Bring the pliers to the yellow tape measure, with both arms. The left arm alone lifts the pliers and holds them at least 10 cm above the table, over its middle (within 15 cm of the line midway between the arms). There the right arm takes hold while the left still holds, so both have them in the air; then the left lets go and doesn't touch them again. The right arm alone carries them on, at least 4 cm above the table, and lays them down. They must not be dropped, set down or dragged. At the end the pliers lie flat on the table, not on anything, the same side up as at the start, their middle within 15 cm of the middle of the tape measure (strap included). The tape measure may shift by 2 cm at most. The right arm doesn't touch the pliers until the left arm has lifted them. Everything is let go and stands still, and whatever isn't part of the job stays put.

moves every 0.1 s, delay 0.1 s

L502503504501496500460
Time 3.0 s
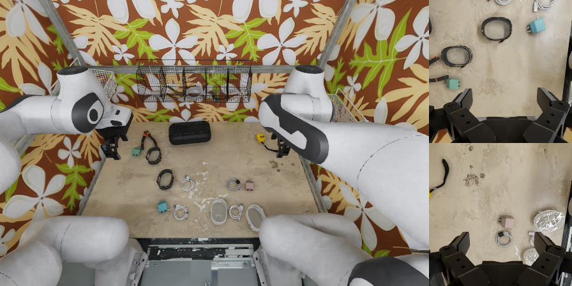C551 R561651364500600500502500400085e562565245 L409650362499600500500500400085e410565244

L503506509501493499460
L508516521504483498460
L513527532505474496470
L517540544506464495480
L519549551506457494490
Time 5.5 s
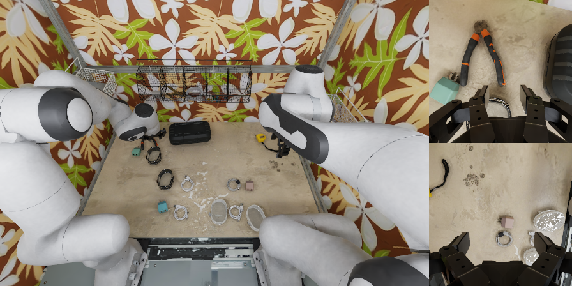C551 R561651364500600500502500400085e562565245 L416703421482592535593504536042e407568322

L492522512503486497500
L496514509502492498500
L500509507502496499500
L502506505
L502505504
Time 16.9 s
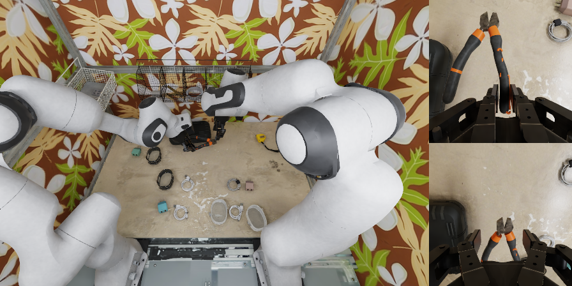C551 R502675404480598497515500401056e553561306 L473686392539591509523500403016e387567313

hold
R499503498
R498507497
R496516496499501500500
R494523495
R492528497
R490531498
R489528500
R489525501
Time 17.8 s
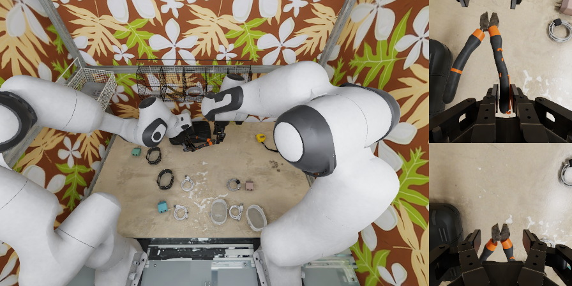C551 R502681403480598496514499401056e552562308 L473686392539591509523500403016e387567313

R490519502
R491514502
R492510502
R493507501
R493506501
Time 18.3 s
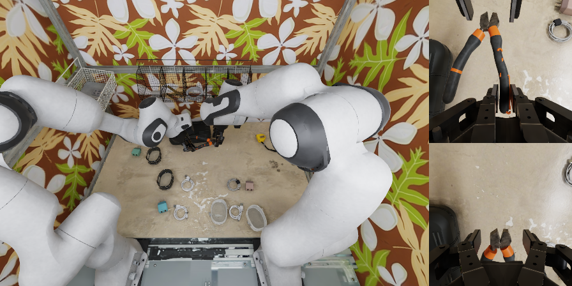C551 R501686402480598496514499401056e551563311 L473686392539591509523500403016e387567313

R493505501
R494505501501500500460
R496504501500500499460
R498503501500500499460
R500501501500501499460
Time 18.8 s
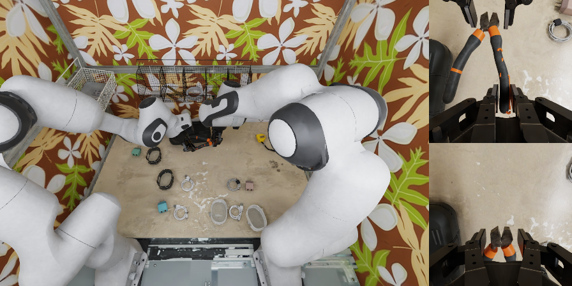C551 R499687402480598496515500401038e550563312 L473686392539591509523500403016e387567313

R501499502500501499467
R501499501500501499471
R501499501500501499471
R501499501500501499471
hold
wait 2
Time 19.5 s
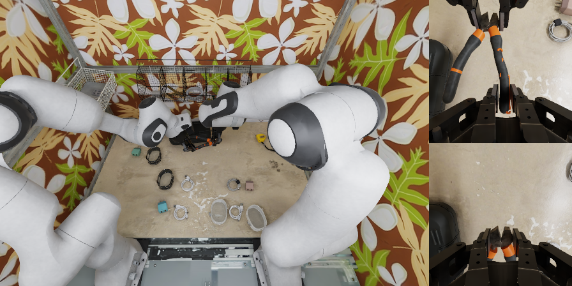C551 R499687402480598497515500401029e550564312 L473686392539591509523500403016e387567313

hold
hold
hold
hold
hold
